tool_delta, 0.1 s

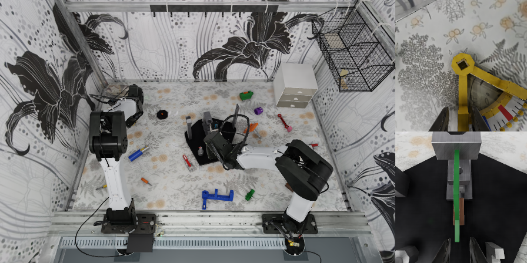R 71 855 448, -16 72 67, 97 0 23, 24. L -354 878 591, -47 84 25, 51 3 86, 24. Camera 903, -1 86 52, 100 1 0

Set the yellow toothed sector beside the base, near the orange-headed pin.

R500500500500500500499 L499502502498500499501
